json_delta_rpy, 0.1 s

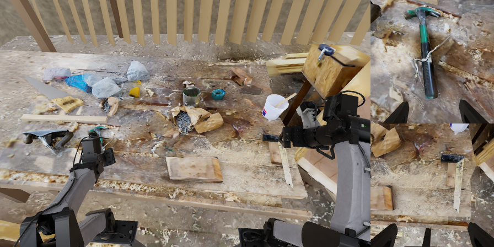R 273 -353 326, 49 1 -87, 1 -100 -1, 92. L 281 404 101, 60 29 -75, 39 -92 -3, 66. Camera -104 24 852, 62 1 -78, 5 -100 2

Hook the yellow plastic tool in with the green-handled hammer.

{"left": {"position": {"x": 0.6, "y": 1.8, "z": -4.9}, "rotation": {"roll": 0.2, "pitch": -0.6, "yaw": 0.8}, "grip": 0.67}}
